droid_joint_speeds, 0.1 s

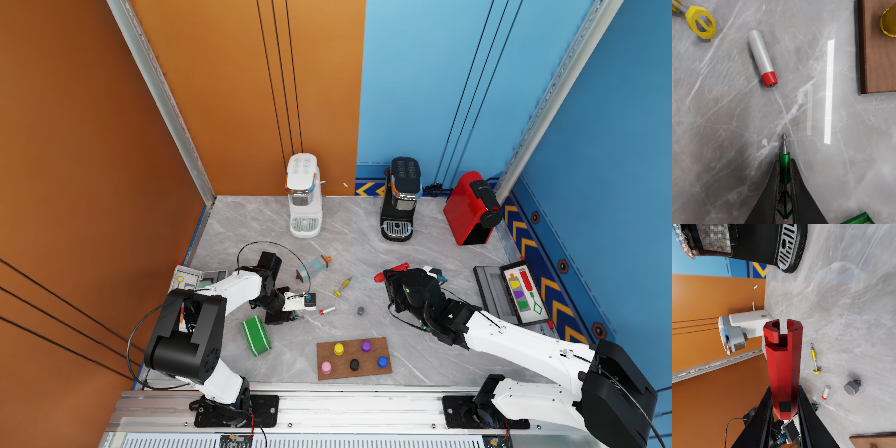R joints 47 70 38 1 18 102, 292 -77 163, 79 37 -50, -45 -21 -87, 24. L joints -11 90 45 -38 22 77, 243 195 15, 1 -38 -93, -100 -1 -1, 11. Camera -123 59 877, 64 1 -76, 1 -100 0

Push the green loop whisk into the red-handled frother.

[0.00, 0.00, 0.00, 0.00, 0.00, 0.00, 0.99, -0.04, -0.25, 0.34, -0.69, 0.01, -0.08, 1.00]
